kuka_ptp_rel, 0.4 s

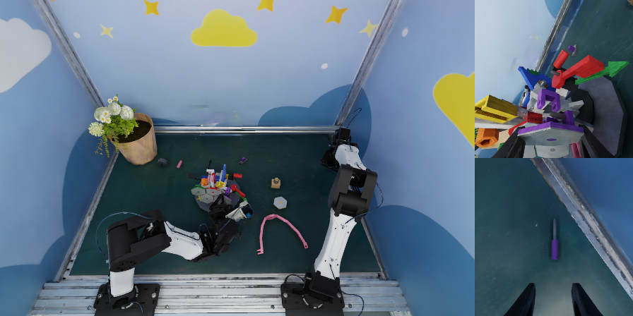R joints -18 131 107 -42 7 15, 506 -494 66, 35 -24 -91, -58 -82 0, 34. L joints -66 112 44 46 -62 42, 300 -11 117, 98 -5 -17, -17 -47 -86, 53. Camera -122 -54 889, 63 0 -77, 0 -100 0

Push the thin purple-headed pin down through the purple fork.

R: PTP_REL {A1 -0.44, A2 3.42, A3 0.33, A4 3.85, A5 0.10, A6 -0.57}
R: GRIP(33.1)
L: PTP_REL {A1 0.00, A2 0.00, A3 0.00, A4 -0.26, A5 0.00, A6 0.00}
L: GRIP(12.4)
